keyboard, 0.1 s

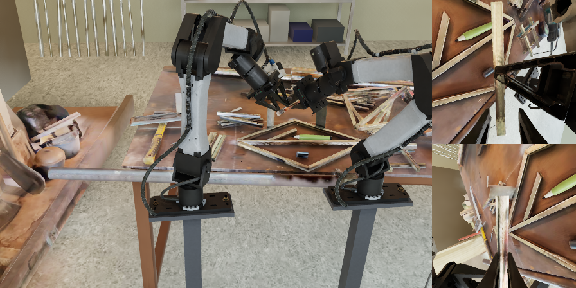R 228 555 1228, -48 65 60, 52 75 -41, 11. L 188 545 1195, 68 72 -11, 60 -64 -48, 36. Camera 710, 0 49 87, 100 0 0

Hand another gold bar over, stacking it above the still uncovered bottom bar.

R> d6 f4 s6 k1 q1 l1 x11 L> a13 r13 w2 k1 e1 z15
